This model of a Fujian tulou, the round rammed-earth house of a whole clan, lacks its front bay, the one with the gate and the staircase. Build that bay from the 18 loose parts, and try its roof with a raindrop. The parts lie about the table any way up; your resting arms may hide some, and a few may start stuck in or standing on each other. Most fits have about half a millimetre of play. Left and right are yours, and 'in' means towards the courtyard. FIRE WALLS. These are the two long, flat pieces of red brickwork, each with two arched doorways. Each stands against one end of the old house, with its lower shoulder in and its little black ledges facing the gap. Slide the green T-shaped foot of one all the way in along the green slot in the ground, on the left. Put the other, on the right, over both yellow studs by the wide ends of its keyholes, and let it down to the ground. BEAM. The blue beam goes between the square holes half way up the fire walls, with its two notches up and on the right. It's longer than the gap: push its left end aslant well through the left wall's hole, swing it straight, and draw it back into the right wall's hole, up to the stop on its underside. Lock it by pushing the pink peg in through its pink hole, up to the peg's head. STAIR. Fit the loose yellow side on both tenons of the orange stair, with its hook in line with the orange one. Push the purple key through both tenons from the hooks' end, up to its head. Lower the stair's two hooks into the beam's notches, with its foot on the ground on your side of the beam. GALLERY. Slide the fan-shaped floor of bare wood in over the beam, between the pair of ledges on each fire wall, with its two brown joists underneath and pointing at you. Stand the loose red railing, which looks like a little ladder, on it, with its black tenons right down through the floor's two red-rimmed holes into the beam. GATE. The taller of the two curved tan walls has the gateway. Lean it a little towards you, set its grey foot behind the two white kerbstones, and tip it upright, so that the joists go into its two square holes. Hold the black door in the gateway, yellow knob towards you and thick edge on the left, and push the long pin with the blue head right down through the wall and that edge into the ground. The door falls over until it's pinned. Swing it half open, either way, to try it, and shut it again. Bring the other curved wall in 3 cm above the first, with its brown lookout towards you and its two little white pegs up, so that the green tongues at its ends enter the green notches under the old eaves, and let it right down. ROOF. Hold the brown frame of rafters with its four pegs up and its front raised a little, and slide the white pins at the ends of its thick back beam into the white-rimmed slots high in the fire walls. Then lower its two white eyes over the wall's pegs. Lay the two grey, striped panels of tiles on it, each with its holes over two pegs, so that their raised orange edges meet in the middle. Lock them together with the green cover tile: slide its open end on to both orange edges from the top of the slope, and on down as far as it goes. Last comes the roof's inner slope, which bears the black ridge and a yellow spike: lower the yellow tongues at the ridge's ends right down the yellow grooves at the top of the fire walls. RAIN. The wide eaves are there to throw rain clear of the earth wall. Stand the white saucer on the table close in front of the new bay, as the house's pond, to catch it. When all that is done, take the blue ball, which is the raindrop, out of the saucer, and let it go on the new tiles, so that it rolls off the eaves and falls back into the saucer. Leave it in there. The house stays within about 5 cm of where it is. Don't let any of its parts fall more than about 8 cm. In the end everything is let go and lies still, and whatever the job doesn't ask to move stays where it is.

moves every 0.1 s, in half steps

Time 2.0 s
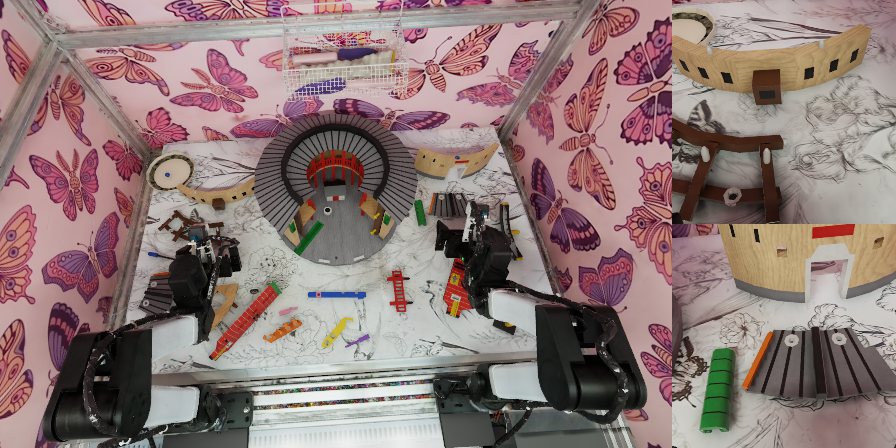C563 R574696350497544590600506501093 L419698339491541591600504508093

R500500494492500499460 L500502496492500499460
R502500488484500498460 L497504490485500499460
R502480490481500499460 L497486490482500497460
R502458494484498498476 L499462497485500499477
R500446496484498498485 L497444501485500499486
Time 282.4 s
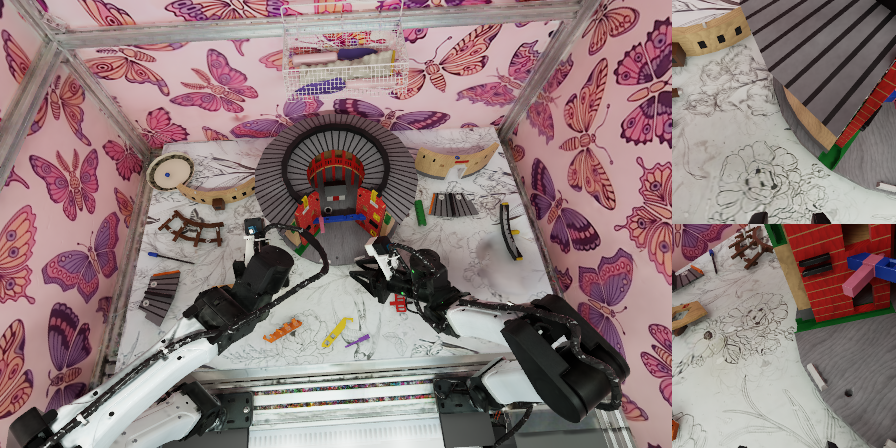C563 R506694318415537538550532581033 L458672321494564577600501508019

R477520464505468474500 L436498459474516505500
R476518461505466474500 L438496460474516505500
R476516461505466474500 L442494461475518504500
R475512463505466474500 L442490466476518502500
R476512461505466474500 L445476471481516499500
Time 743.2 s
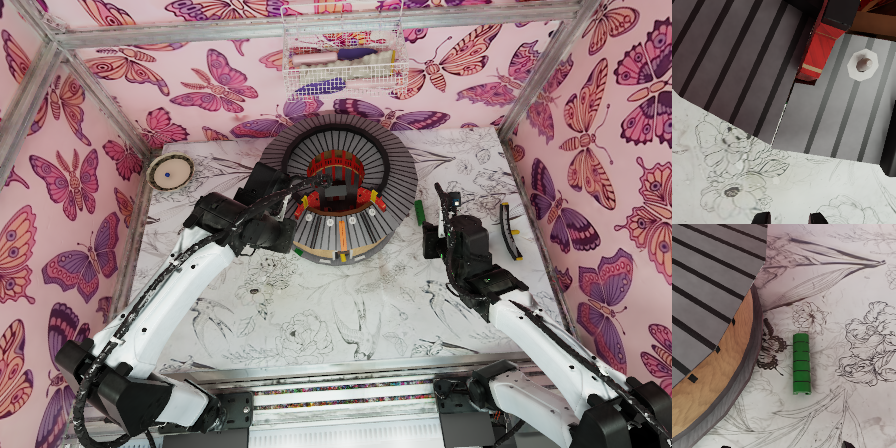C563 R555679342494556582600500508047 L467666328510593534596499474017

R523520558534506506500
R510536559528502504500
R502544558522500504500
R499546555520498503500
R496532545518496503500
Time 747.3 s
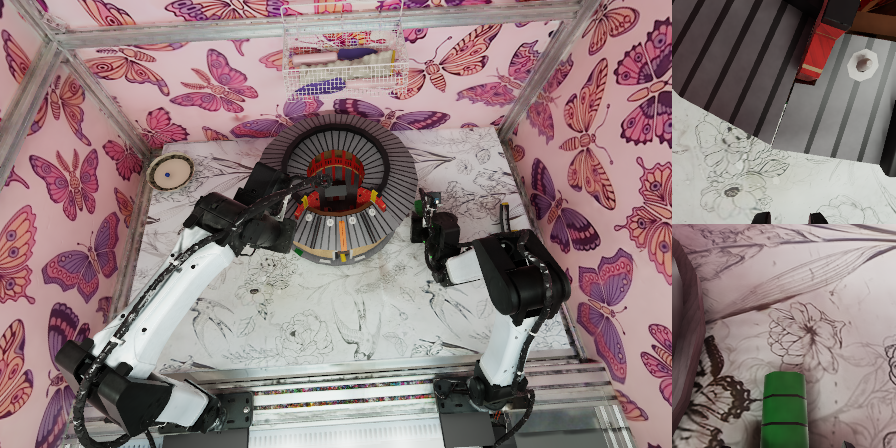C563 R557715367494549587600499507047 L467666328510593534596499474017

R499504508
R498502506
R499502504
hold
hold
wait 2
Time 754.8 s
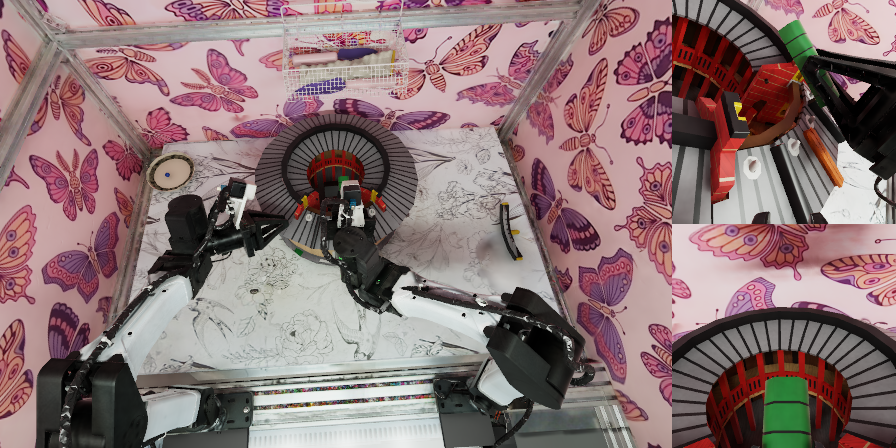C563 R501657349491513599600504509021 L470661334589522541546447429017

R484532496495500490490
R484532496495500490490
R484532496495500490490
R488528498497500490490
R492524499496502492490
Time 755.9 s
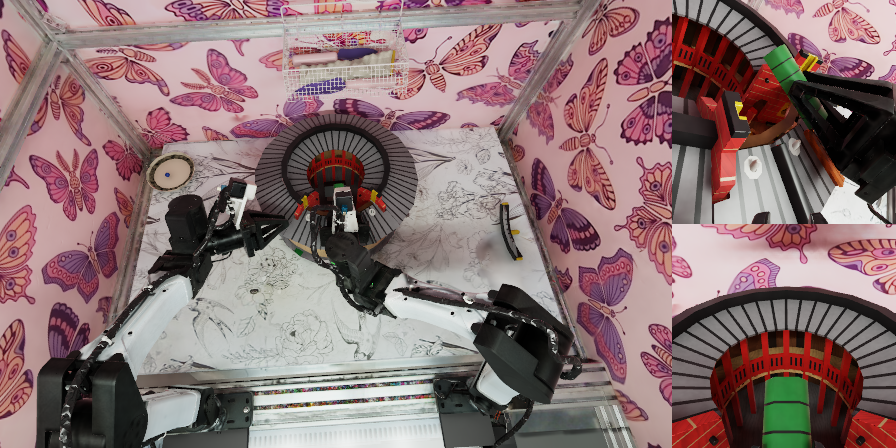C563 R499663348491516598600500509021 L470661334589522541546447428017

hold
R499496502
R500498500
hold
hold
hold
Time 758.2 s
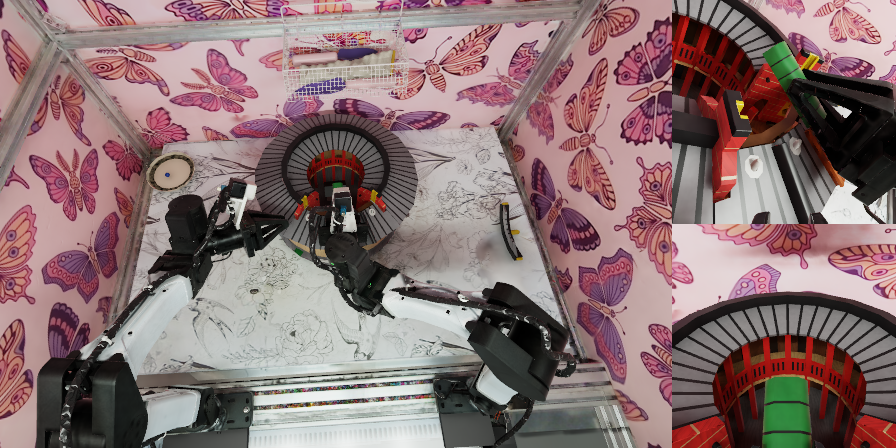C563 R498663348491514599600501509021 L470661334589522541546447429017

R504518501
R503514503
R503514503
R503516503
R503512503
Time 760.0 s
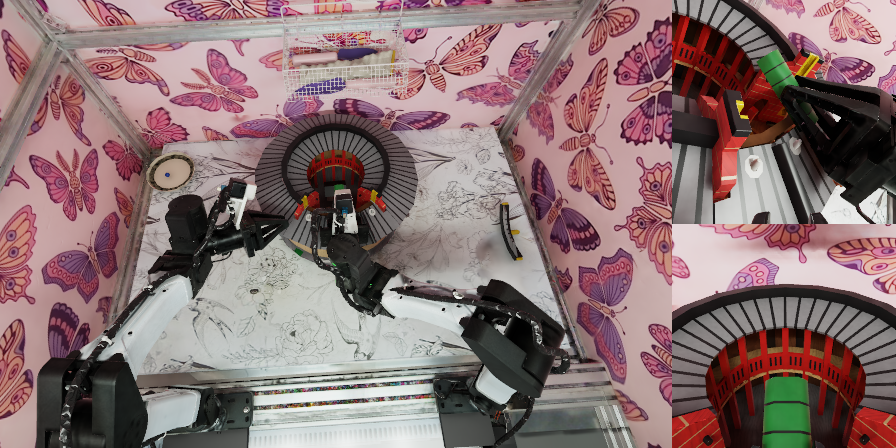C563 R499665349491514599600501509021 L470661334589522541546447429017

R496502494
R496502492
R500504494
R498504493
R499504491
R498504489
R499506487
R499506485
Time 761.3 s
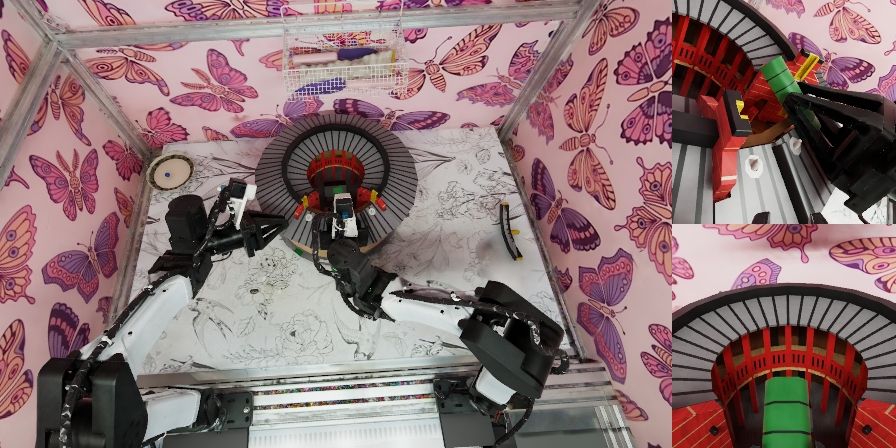C563 R499666347490513599600502509021 L470661334589522541546447429017

R503506486
R502506488
R502506488
R502506488
R502506488
R502504490498498495490
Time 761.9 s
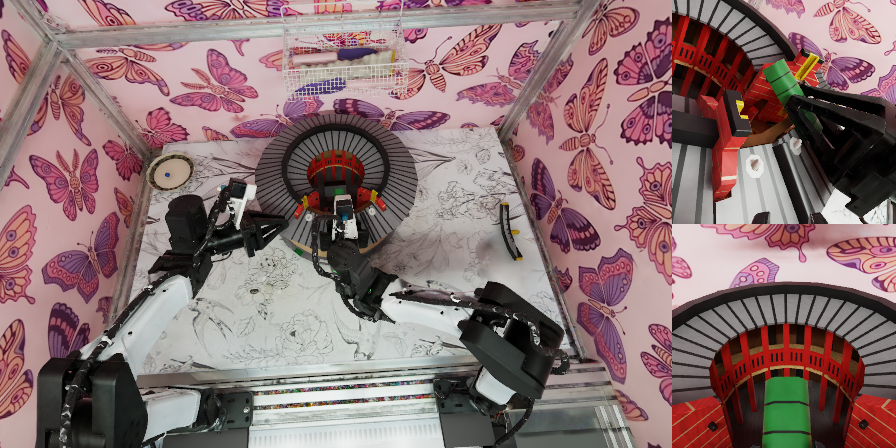C563 R499666346491513599600501509021 L470661334589522541546447429017

R501504492
R501504496
hold
hold
hold
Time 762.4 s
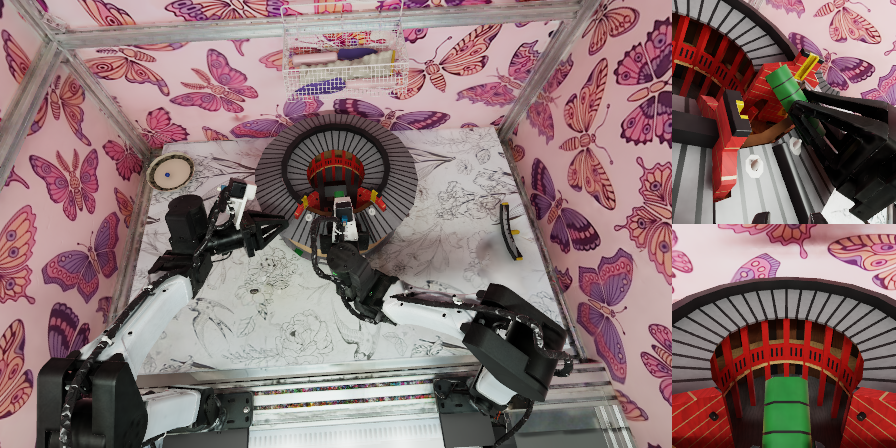C563 R499667345491514599600500509021 L470661334589522541546447429017

R503504493
R504506482500502500490
R505510474
R505512470
R507512471
R507510471500504504490
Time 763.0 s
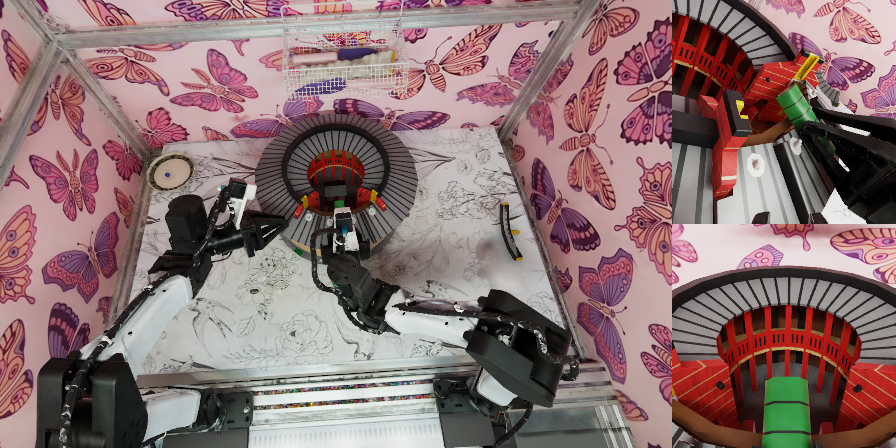C563 R499669340490514598599498511021 L470661334589522541546447429017

R506510472500504504490
R507512471500504504490
R506512472
R504512472
R505512476
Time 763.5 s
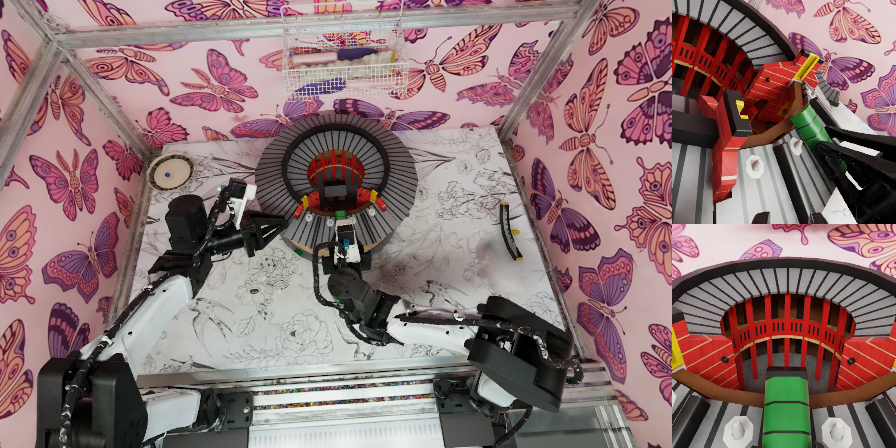C563 R500671334490514598599499510021 L470661334589522541546447429017

R504510478
R502508484
R503508486
R502510490499500502490
R501512492498500499490
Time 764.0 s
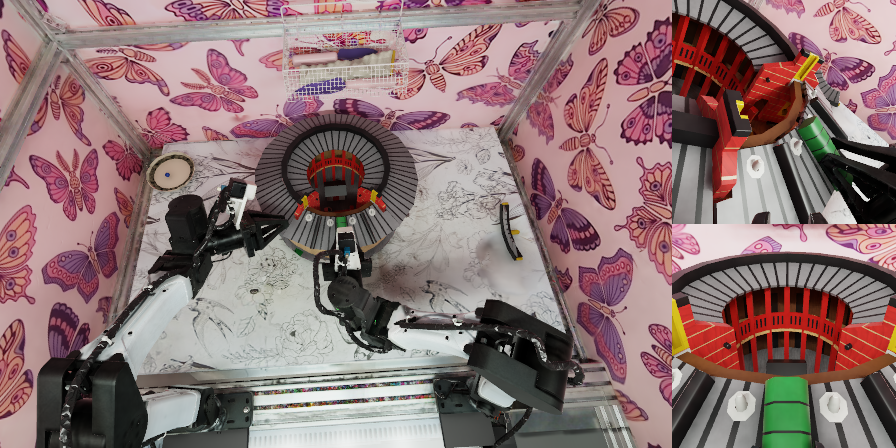C563 R500672332490514599600499510021 L470661334589522541546447429017

R498514493
R498514493497500497490
R498514493
R500514496
R500514496
R500514496
R501510498498500499490
R504504501500502500490
R503502503
R503500503
R503500503
R503500503
R503500503
R503500503
R503500503
R503500503
R503500503
R503500503
R503500503
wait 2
R500500500499500502514
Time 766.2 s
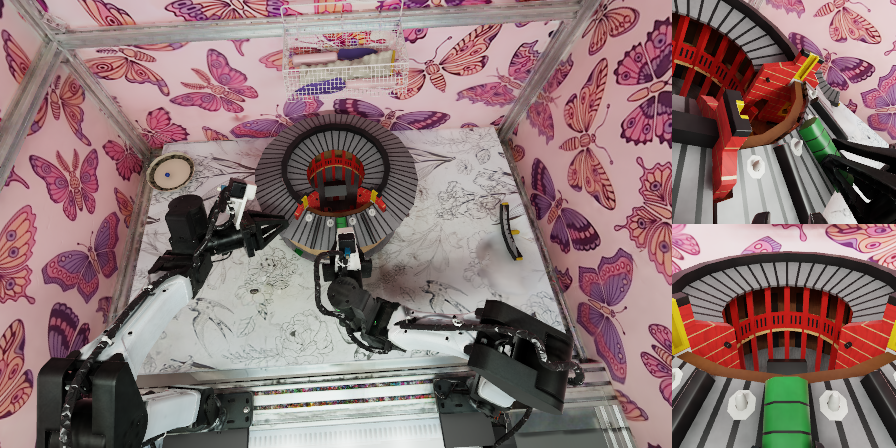C563 R500672331491514599600500510022 L470661334589522541546447429017

R500500500499500502509
R500500500499500502507
R497490501504500508500
R497490501502500505500
R497490501502500505500
R499490502502500505500
R497490501502500505500
R497492501
R498492489
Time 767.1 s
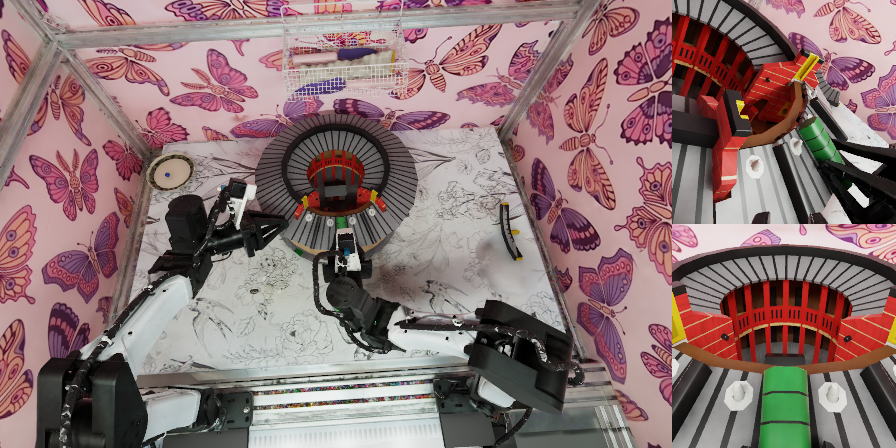C563 R501673331491516598600498510030 L470661334589522541546447429017

R500492478504500501500
R505492470
R505488463
R505484474
R506480479
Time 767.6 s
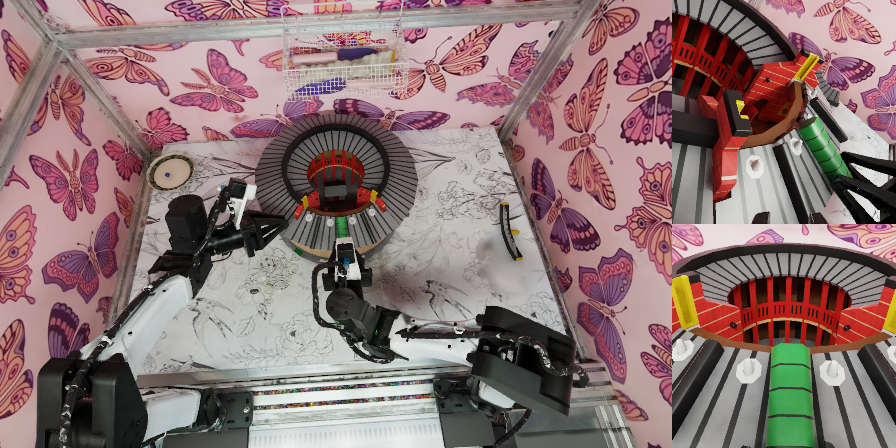C563 R500673327490515598599498510030 L470661334589522541546447429017

R507484481
R507488477
R507490477499500502500
R507490477
R507490477
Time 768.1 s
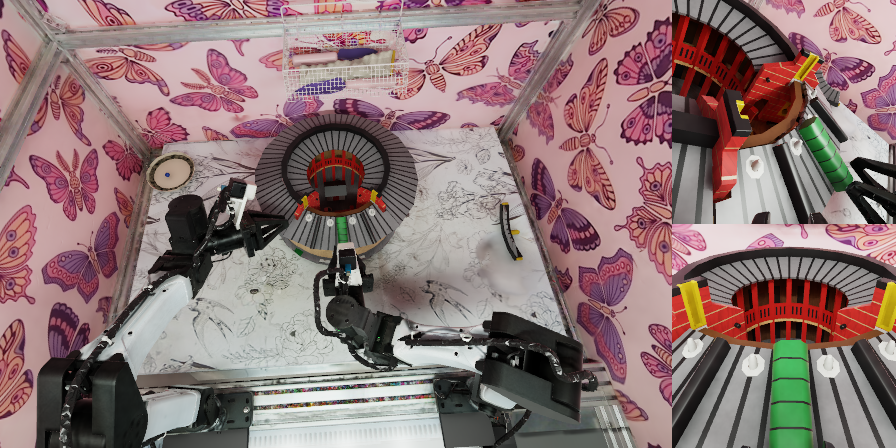C563 R501672323490514598599499510030 L470661334589522541546447429017

R506494483
R506496489
R507498494
R506496496
R506496496
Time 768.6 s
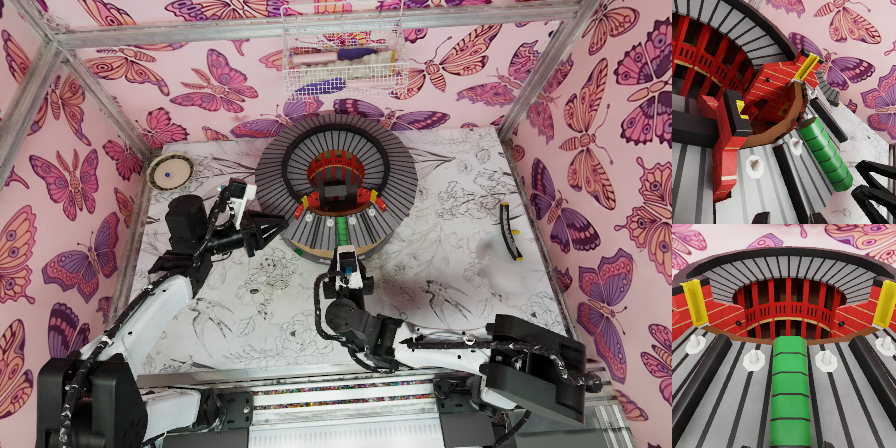C563 R501672322490514598599499510030 L470661334589522541546447429017

R504496495
R504496495
R501496496
hold
hold
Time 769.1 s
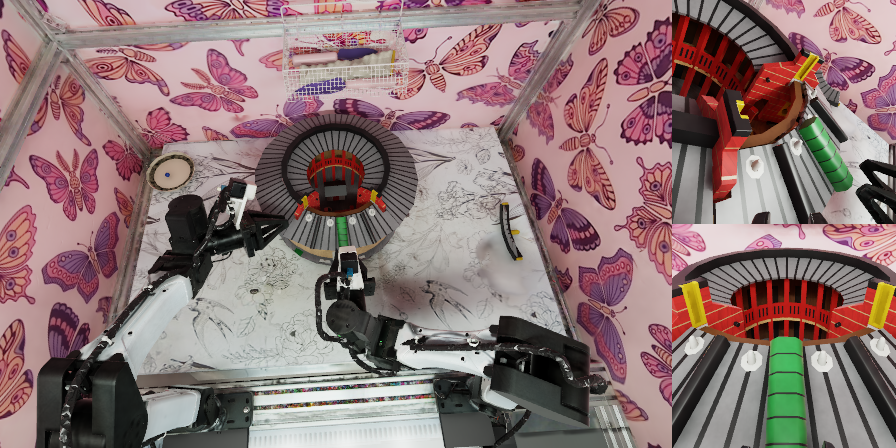C563 R501671321491514599600499510030 L470661334589522541546447429017

hold
R510508491495500496500
R520516482490502492500
R530518477486502491500
R534518477485502490500
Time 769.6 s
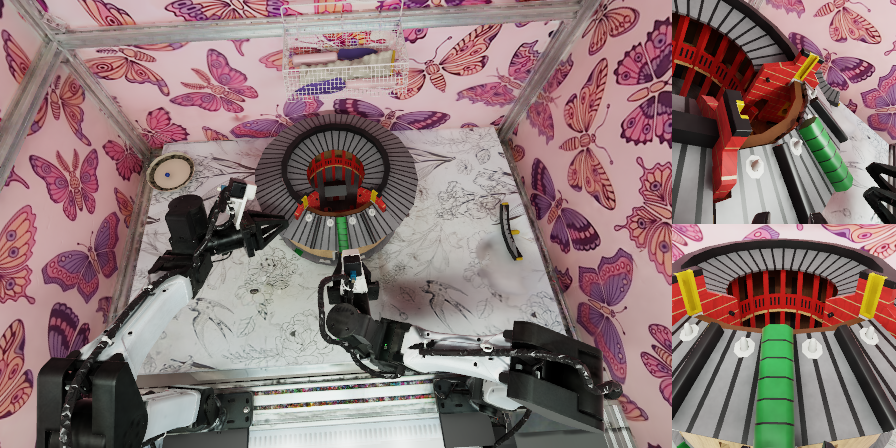C563 R504671319491518598599498510030 L470661334589522541546447429017

R546526485480502486500
R553532490477500483500
R568540500470500478500
R578548508462498475500
R586552515457500478500
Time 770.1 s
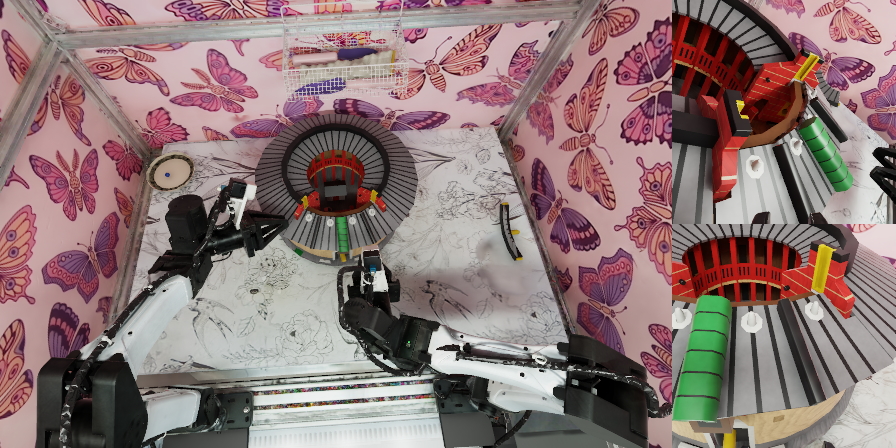C563 R516673318495532595599492508030 L470661334589522541546447429017

R586556515453500478500
R564554507460498483500
R562552506460496483500
R563546509459496485500
R556536510464496489500
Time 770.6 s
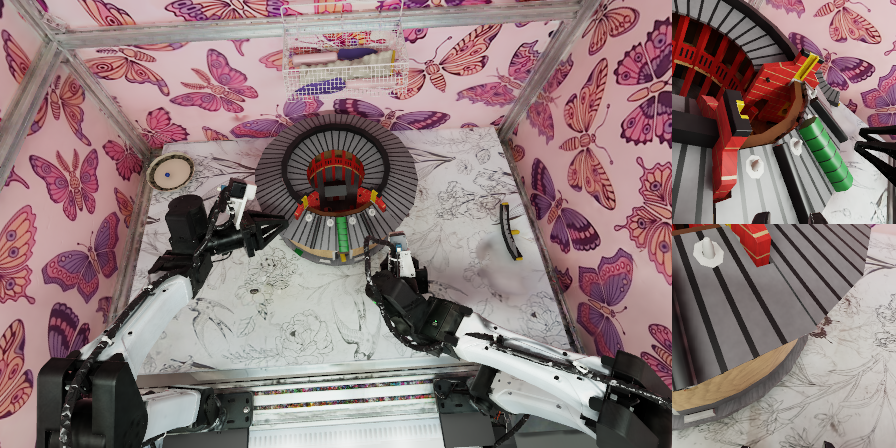C563 R533680322504552585599485505030 L470661334589522541546447429017

R560532512464496487500
R559528514462494488500
R555522514466492489500
R557516519466494489500
R557518519465492491500
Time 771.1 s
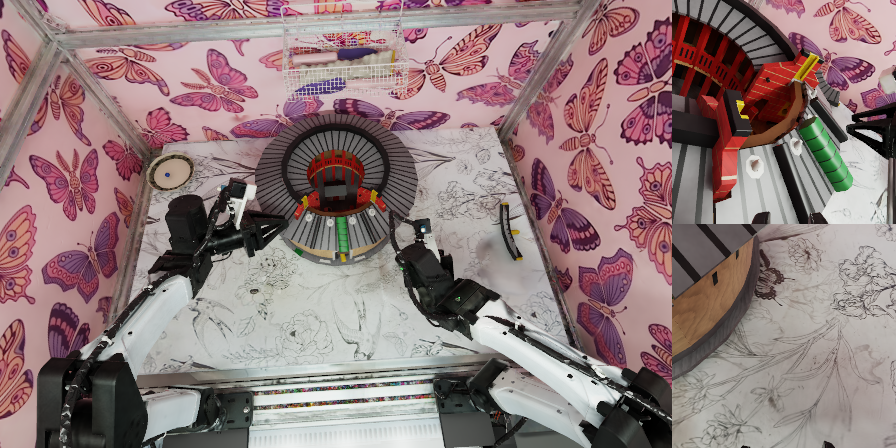C563 R548685326512568573598479504030 L470661334589522541546447429017

R554516520465492491500
R561520521465494491500
R559524520464492489500
R559524520464494489500
R563522521463494490500
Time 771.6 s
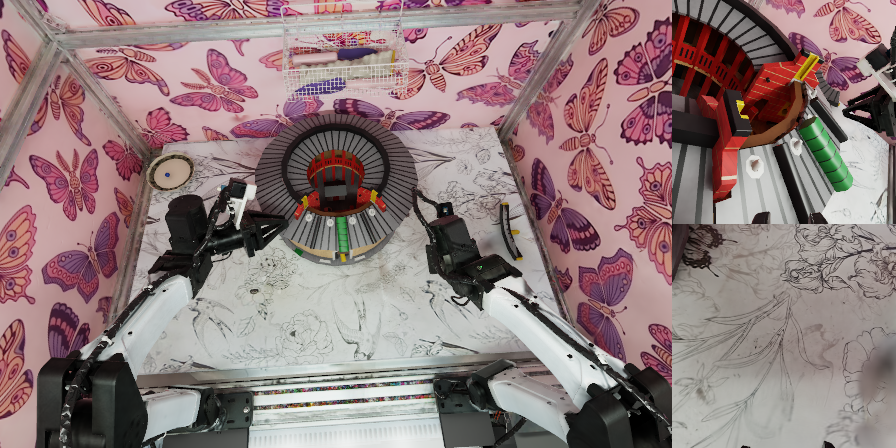C563 R564688330520579557596473504030 L470661334589522541546447429017

R564522522463494490500
R566522523462496492500
R569522522462496492500
R570522520462496492500
R572522518462498492500
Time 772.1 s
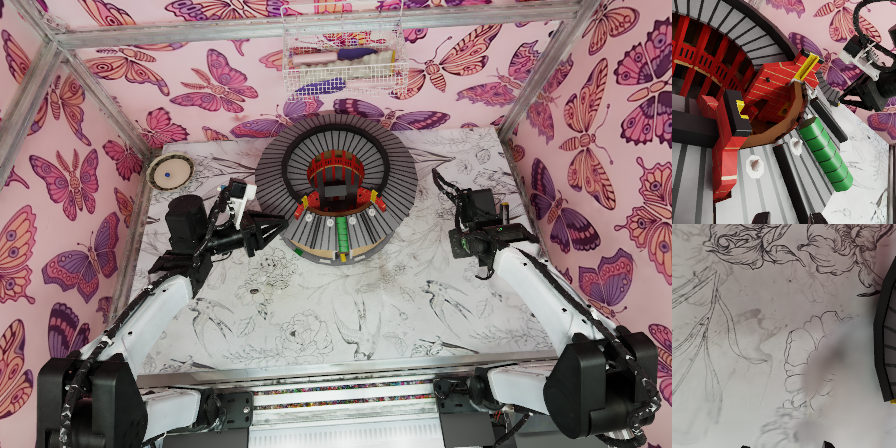C563 R580691335528588539594467504030 L470661334589522541546447429017

R572524518462498492500
R574526519462498494500
R568526517463498495500
R566524518465500496500
R558522517469500497500
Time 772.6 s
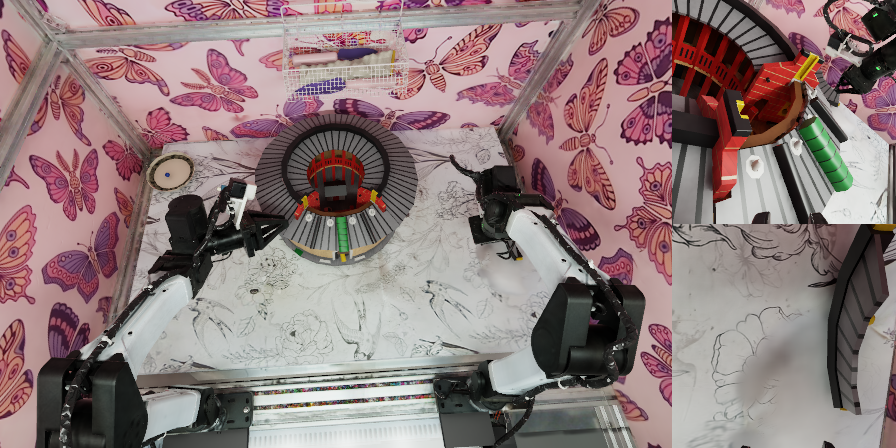C563 R595694341534592520593464506030 L470661334589522541546447429017

R555522514474500496500
R544520508477500498500
R537518503479500499500
R531516503483500500500
R529516502484500498500
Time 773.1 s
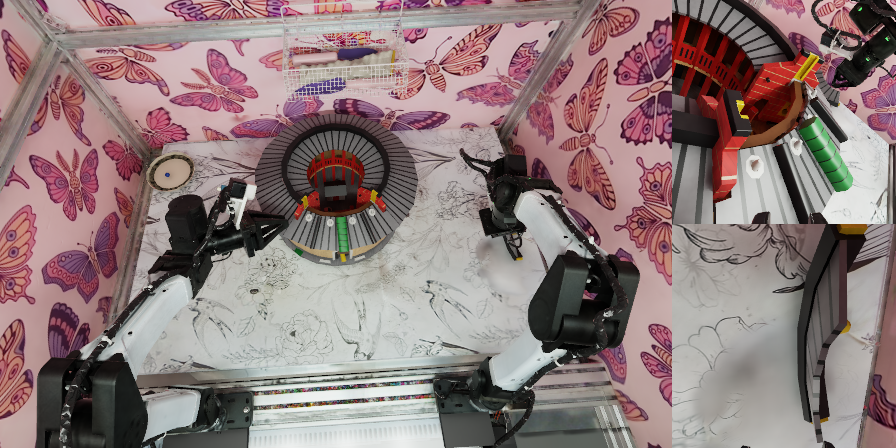C563 R603696344536593512593463507030 L470661334589522541546447429017

R528516500485500499500
R523518500485498499500
R523516500485498501500
R523516502485498501500
R523516502487500500500
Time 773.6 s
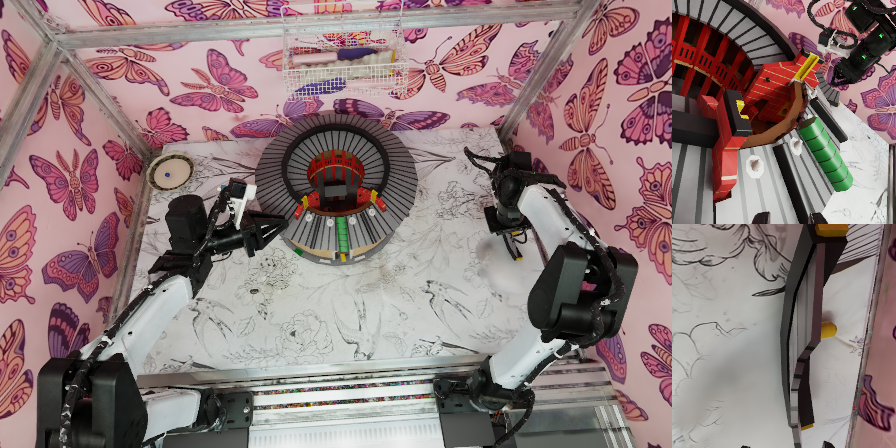C563 R606697345537593508592462507030 L470661334589522541546447429017

R516516497489500500500
R510514495489498500500
R508512496491498501500
R508512496491498501500
R507512498491498501500
R507512498491498501500
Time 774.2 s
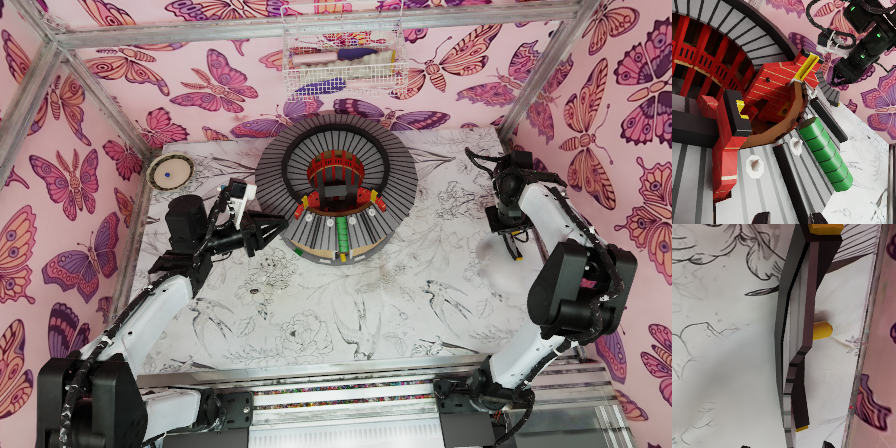C563 R608697345537593506592462508030 L470661334589522541546447429017

R505512498493498502500
R504508495
hold
hold
hold
